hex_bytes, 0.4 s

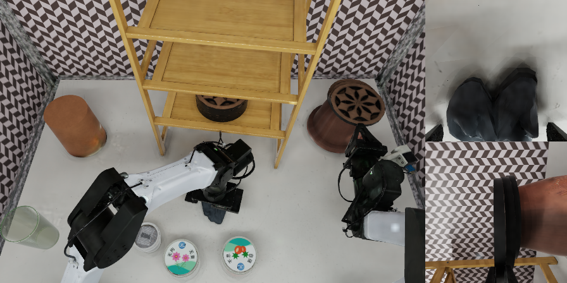R 357 653 416, 14 3 99, 0 100 -2, 9. L -5 813 284, 0 100 -1, 97 0 -24, 94. Camera 830, -1 86 51, 100 1 0

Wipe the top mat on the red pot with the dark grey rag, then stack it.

8048417A07DA8017E9FFF800800800800800800010
